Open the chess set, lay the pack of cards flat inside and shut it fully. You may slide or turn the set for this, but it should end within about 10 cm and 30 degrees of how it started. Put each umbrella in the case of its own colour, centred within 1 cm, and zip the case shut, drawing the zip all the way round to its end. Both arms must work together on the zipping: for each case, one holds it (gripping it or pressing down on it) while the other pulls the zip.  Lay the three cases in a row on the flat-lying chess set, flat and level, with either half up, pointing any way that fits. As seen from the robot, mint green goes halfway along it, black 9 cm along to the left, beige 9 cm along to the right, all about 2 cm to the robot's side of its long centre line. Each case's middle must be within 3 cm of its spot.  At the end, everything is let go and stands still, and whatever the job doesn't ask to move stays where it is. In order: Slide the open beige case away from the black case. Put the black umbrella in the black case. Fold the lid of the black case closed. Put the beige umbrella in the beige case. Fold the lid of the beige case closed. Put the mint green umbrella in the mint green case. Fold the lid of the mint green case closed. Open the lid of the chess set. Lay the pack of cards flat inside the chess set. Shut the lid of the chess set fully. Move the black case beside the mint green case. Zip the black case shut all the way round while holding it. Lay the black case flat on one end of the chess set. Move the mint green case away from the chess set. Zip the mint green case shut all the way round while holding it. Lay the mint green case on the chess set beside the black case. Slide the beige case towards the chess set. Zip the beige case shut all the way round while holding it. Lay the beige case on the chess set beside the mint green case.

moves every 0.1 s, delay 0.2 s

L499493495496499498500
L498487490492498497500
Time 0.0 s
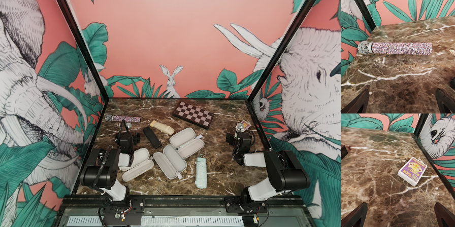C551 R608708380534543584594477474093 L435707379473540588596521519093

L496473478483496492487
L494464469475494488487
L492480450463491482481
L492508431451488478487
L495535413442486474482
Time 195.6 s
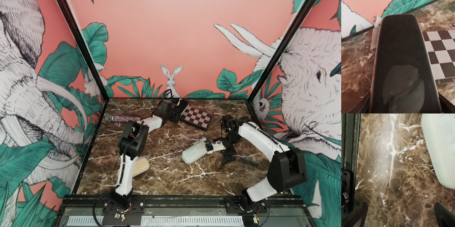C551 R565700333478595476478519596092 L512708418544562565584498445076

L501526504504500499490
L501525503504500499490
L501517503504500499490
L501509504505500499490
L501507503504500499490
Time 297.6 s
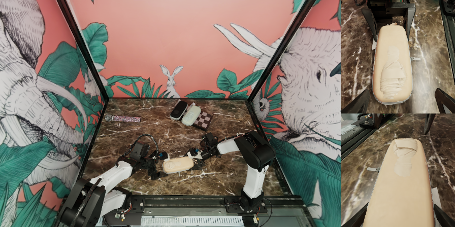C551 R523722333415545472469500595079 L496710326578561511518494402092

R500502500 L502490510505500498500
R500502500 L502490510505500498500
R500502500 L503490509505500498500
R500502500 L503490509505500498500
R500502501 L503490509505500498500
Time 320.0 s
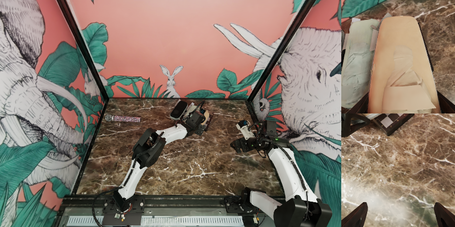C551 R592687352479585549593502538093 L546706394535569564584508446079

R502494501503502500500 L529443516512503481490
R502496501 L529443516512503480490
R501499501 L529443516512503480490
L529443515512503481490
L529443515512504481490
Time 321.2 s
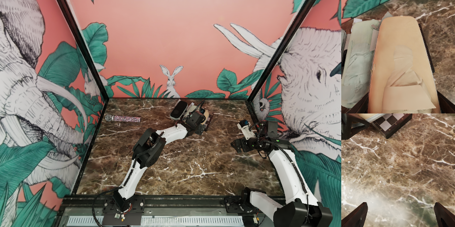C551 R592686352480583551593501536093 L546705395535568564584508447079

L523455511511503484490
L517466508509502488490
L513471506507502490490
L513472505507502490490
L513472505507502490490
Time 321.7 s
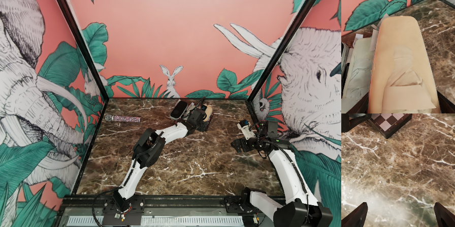C551 R592686352480583551593501536093 L550699397540563567584504446079

L512472505507502491490
L512472505507502491490
L512472505507502491490
L513483506506502491490
L515493506505502492490
L516507507504502492490
L516520507502502494490
L515522505502502494490
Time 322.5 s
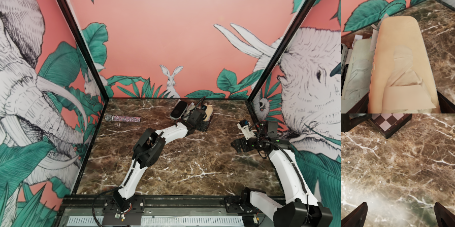C551 R592686352480583551593501536093 L551702398541562567584502446078

L513516504503502494490
L512506505505502492490
L511504505506502492490
L510508504505502493490
L509514503505502494490
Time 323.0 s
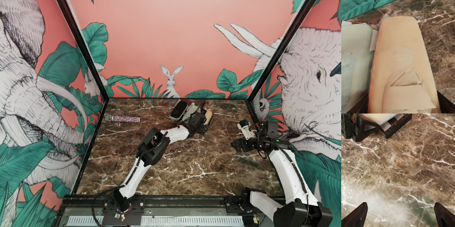C551 R592686352480583551593501536093 L552711398542563565584501445078

L507515502504501494490
L507514502504501494490
L506509502503501495490
L505508501502502496490
L503507499502502497490
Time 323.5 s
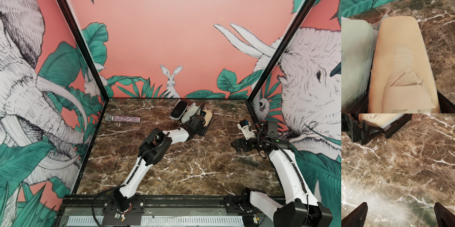C551 R592686352480583551593501536093 L553715399544560567584500445078

L503506499501502498490
L503506499501502498515
L503506498501502498515
L503506498501502498514
L501509497
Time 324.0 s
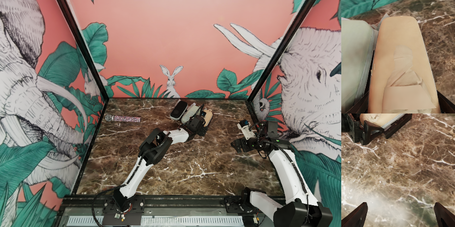C551 R592686352480583551593501536093 L554715400544559568584500445091

L500511496
L499512496
L500513494
L501513494
L500506491
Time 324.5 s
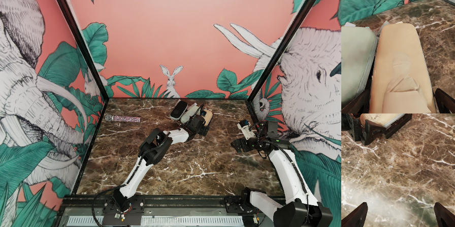C551 R592686352480583551593501536093 L554713400545557569584499445092

L498498489
L495488485
L491478481
L484464473
L479454469499501501500
L470451458
L464454451497500502500
L459465442496500503500
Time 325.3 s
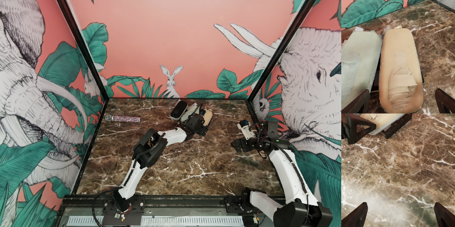C551 R592686352480583551593501536093 L549700393546557568583499445092

L458472440497501503500
L463484446497501503500
L469492455497500503500
L479501470497500503500
L484508479496500504500
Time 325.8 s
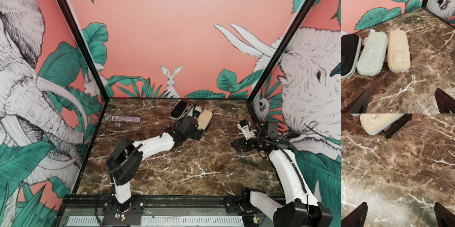C551 R592686352480583551593501536093 L535682372546556568583499445092

L489512487496500504500
L492513490497500503500
L493511491498501503500
L494510491498501502500
L495508492
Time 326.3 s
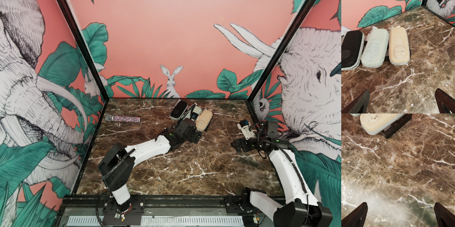C551 R592686352480583551593501536093 L533682370545558568584499445092

L495508492
L495508492
L495508492
L495508492
L496506493
L498503495
L500501497
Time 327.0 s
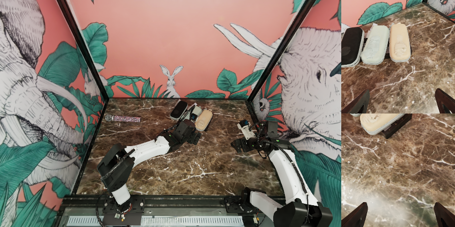C551 R592686352480583551593501536093 L532684368544560567584500445092

L501501498
L501501498
L501501498
L501501498
L500501498
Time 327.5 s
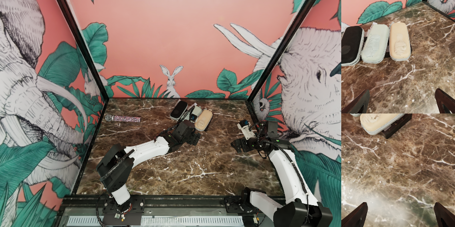C551 R592686352480583551593501536093 L532684368544560567584500445092

L500501498
L500501498
L501501498
hold
hold
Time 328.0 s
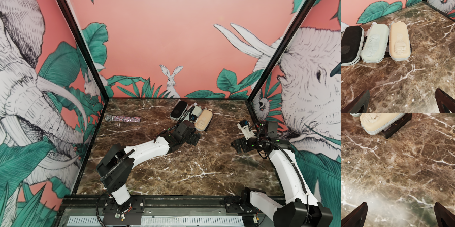C551 R592686352480583551593501536093 L532684368544560567584500445092

hold
hold
hold
hold
hold
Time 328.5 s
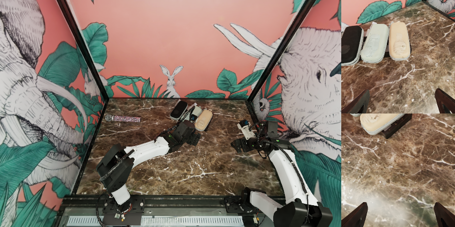C551 R592686352480583551593501536093 L532684368544560567583500445092

done
